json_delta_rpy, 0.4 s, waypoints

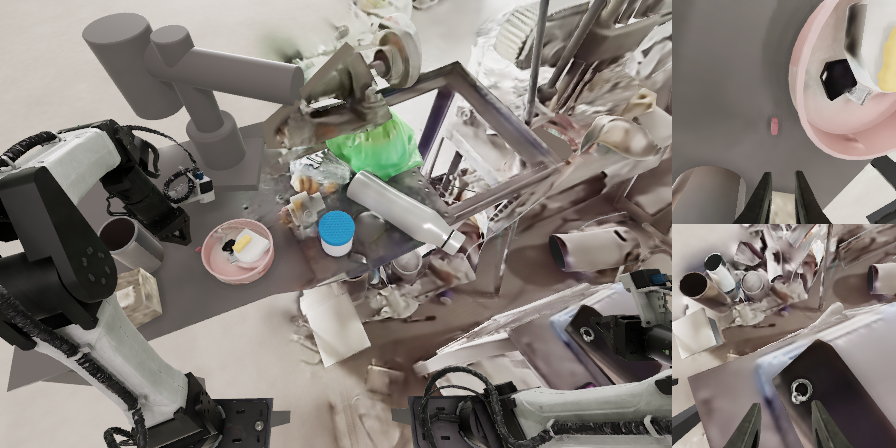R 156 -512 33, 53 0 -85, 1 -100 0, 36. L 331 324 77, -9 -13 -99, -62 -76 16, 17. Camera 22 1 623, 53 0 -85, -1 -100 -1

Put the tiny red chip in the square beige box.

{"right": {"position": {"x": 0.0, "y": 0.0, "z": -0.1}, "grip": 0.38}, "left": {"position": {"x": 5.1, "y": -3.6, "z": -29.5}, "rotation": {"roll": -1.9, "pitch": -0.3, "yaw": -0.3}, "grip": 0.19}}
